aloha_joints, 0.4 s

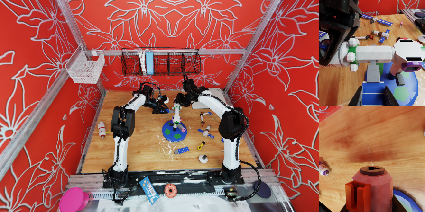R joints 24 120 108 -46 -13 39, 467 -59 155, 38 41 -83, -12 -87 -49, 48. L joints -17 125 103 -53 61 72, 397 27 158, -13 -87 -47, -99 15 0, 31. Camera -148 96 863, 64 -2 -77, -3 -100 1
[-0.292, 2.175, 1.804, -0.927, 1.059, 1.259, 0.33, 0.421, 2.091, 1.879, -0.809, -0.223, 0.681, 0.51]

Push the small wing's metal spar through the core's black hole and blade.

[-0.310, 2.163, 1.803, -0.908, 1.033, 1.235, 0.00, 0.433, 2.082, 1.871, -0.809, -0.211, 0.676, 0.05]
